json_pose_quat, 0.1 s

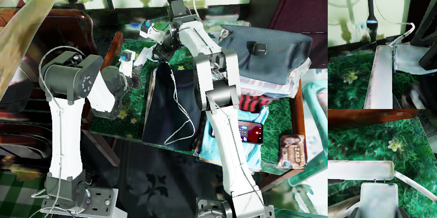R 545 59 129, 23 58 -78, 94 -33 3, 43. L 504 130 98, 93 -29 -22, -30 -95 -1, 20. Camera -67 -70 794, 48 10 -87, 11 -99 -5
{"right": {"position": [0.545, 0.059, 0.129], "rotation": [0.182, -0.768, -0.547, -0.279], "gripper": 0.043}, "left": {"position": [0.504, 0.130, 0.098], "rotation": [0.090, 0.771, -0.125, 0.618], "gripper": 0.020}}

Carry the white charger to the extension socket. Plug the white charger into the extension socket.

{"right": {"position": [0.543, 0.049, 0.122], "rotation": [0.168, -0.774, -0.548, -0.268], "gripper": 0.020}, "left": {"position": [0.505, 0.139, 0.094], "rotation": [0.083, 0.776, -0.114, 0.615], "gripper": 0.000}}
